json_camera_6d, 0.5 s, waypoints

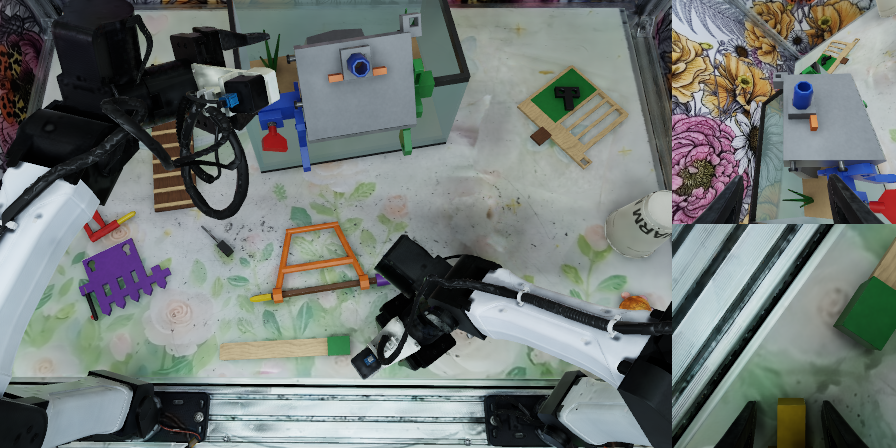R 89 187 814, -31 53 79, -58 -76 28, 47. L -85 -182 617, 79 -37 48, 13 88 46, 61. Camera 844, -2 -34 -94
{"right": {"position": [0.089, 0.187, 0.814], "rotation": [-0.751, 0.369, -0.548, -0.582, -0.763, 0.283], "gripper": 0.047}, "left": {"position": [-0.085, -0.182, 0.617], "rotation": [0.598, 0.306, -0.741, 0.128, 0.876, 0.465], "gripper": 0.061}}

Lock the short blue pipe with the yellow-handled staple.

{"right": {"position": [0.089, 0.186, 0.814], "rotation": [-0.753, 0.368, -0.545, -0.579, -0.765, 0.282], "gripper": 0.002}, "left": {"position": [-0.085, -0.182, 0.617], "rotation": [0.597, 0.307, -0.741, 0.128, 0.876, 0.466], "gripper": 0.061}}
